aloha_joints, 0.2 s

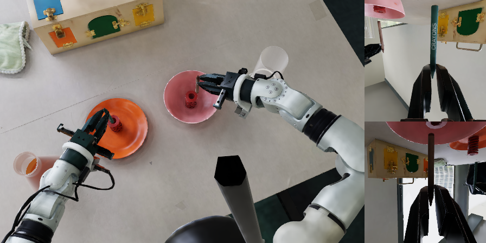R joints -75 -75 74 3 -98 -12 -21, 382 -118 146, 62 64 -45, -71 70 2, 7. L joints -68 78 -76 -7 95 8 9, 374 104 154, 70 -66 -26, 68 73 -2, 7. Camera 82 30 925, 28 -10 -96, -32 -95 0
[-1.180, 1.362, -1.334, -0.115, 1.659, 0.142, 0.165, 0.08, -1.317, -1.304, 1.287, 0.061, -1.704, -0.203, -0.360, 0.08]

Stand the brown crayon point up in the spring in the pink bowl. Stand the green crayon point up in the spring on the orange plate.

[-1.169, 1.353, -1.340, -0.101, 1.686, 0.170, 0.166, 0.00, -1.319, -1.291, 1.285, 0.056, -1.720, -0.183, -0.355, 0.00]
